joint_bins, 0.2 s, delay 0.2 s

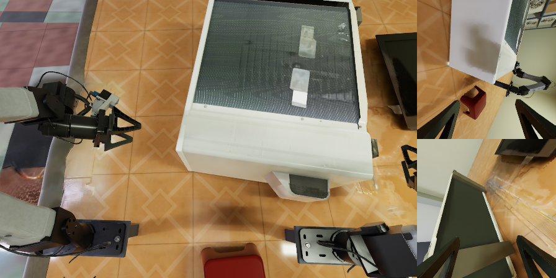R joints -73 135 50 18 -63 -7, 247 -599 262, 90 9 -42, -30 -57 -76, 91. L joints 13 104 45 -38 57 7, 266 225 365, 12 -84 -54, 9 -53 84, 91. Camera 54 0 887, 36 2 -93, 3 -100 -1

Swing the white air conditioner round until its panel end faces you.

128 129 128 128 128 128 254 128 128 128 129 127 127 254
